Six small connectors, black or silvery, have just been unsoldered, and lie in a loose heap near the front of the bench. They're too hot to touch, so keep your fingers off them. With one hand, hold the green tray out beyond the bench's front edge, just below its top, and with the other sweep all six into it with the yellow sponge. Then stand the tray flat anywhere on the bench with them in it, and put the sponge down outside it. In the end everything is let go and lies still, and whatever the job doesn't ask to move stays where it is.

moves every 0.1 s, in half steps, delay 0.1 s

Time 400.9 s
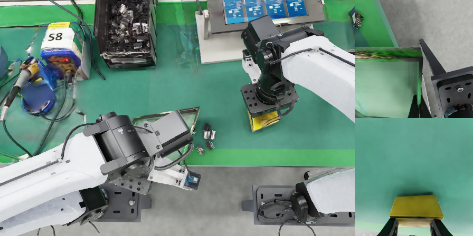C574 R541672302504600492597498524042 L477664265498600500463499407003

R461482510504518504500 L550482467506498494497
R449482513504518504500 L551484457506500494497
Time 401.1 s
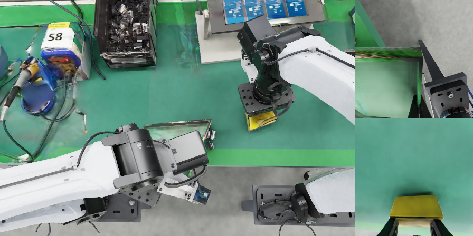C574 R539672302503600493598498520042 L480664261498600501461500408003

R435484516504520504500 L560484440506508494497
R451488511502518502500 L549484461506502494497
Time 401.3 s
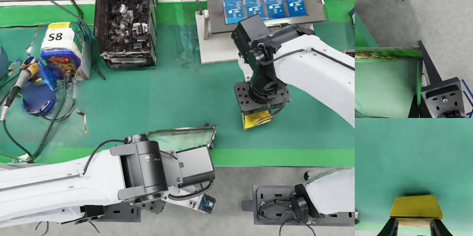C574 R535671303503600494598499519042 L483664257497600501457500410003

R447492509500520502500 L545486459506498492497
R439490510502522502500 L543486451506498492497
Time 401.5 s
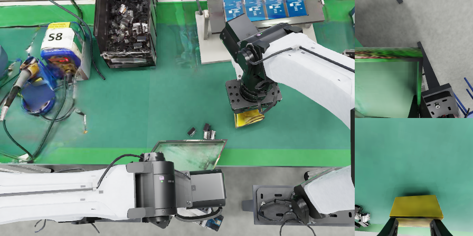C574 R532671303503600493599498515042 L485664253497600501456500410003

R421490513502524502500 L548488433506504492497
R439490510502520504500 L543488455504500492497
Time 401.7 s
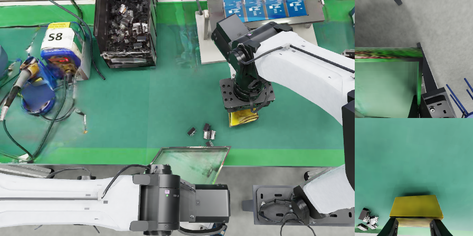C574 R527671304503600494599498512042 L487665247497600502451500413003

R435492512502524504500 L540500464504496492497
R427492513502526502500 L538512466504496492497
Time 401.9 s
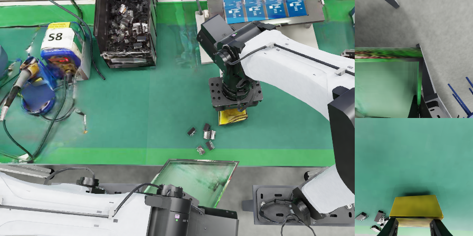C574 R523671304502600494600499507042 L489665244498600502451501413003

R423492515502524502500 L536516466504500492497
R415492513502524502500 L533536478504500492497
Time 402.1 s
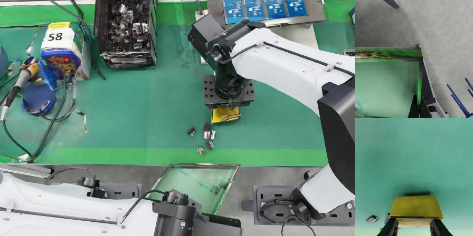C574 R516672306501600494600499504042 L490668240497600502449500414003

R423492511502528502500 L529550492505496490497
R433492510500524502500 L520552501504496492497
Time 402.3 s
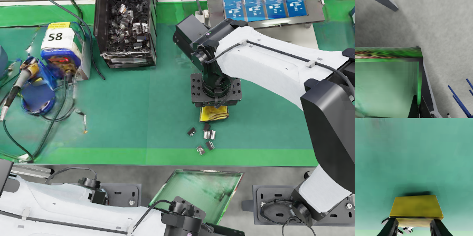C574 R510672306500600495600500499042 L492671239498600502449501414003

R452492505500520500500 L514550505504496494497
R468492502500516500500 L520538505504498492497
